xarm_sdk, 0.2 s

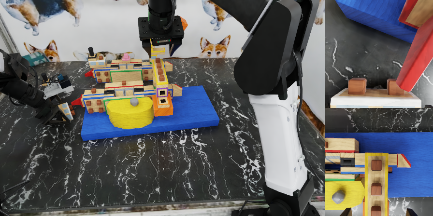R 357 -58 243, 35 3 -94, 9 -100 0, 51. L 379 274 18, 23 -49 -84, -89 -45 2, 87. Camera -158 -35 505, 74 -4 -67, -6 -100 0
right.set_servo_cartesian([357.0, -58.1, 243.2, -179.9, -20.5, 5.1])
right.set_gripper_position(467)
left.set_servo_cartesian([378.6, 273.5, 18.0, 178.8, -32.9, -62.4])
left.set_gripper_position(796)

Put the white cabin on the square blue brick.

right.set_servo_cartesian([357.0, -58.1, 243.3, -179.8, -20.6, 5.1])
right.set_gripper_position(475)
left.set_servo_cartesian([379.0, 273.6, 17.8, 179.0, -32.9, -62.4])
left.set_gripper_position(806)
